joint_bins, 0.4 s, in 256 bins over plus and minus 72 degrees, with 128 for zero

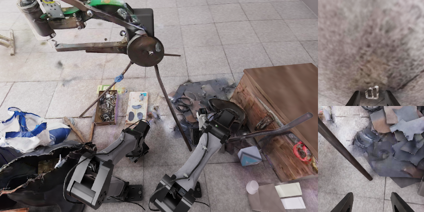R joints -42 64 59 -69 -19 -40, 202 -233 162, 41 9 -91, 4 -100 -8, 56. L joints -27 77 38 -49 1 -63, 171 53 13, -1 -1 -100, 60 -80 0, 37. Camera -108 -50 901, 55 -1 -84, -5 -100 -2

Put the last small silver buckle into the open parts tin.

128 128 128 128 128 128 153 128 129 128 128 128 128 63
